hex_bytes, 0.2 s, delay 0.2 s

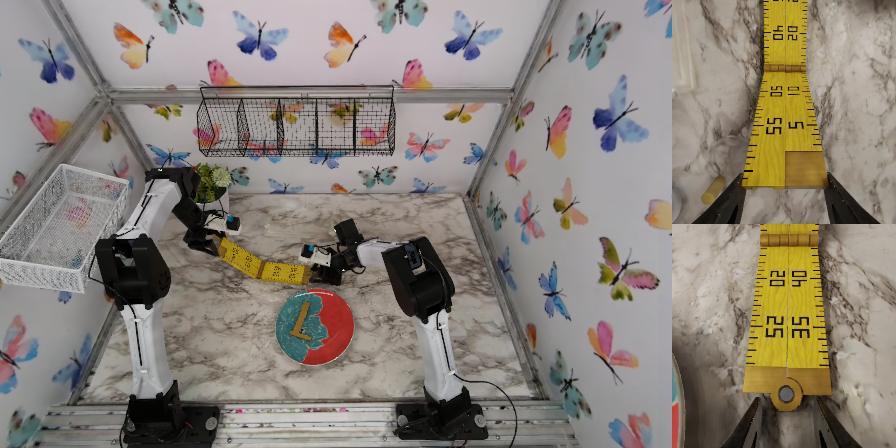R -67 870 512, -73 68 5, 9 3 100, 37. L -335 758 545, 31 95 -6, -10 -3 -99, 60. Camera 884, 0 77 63, 100 0 0

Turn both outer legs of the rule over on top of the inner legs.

8047F48058008008009729677FC8737FF8A57F262B
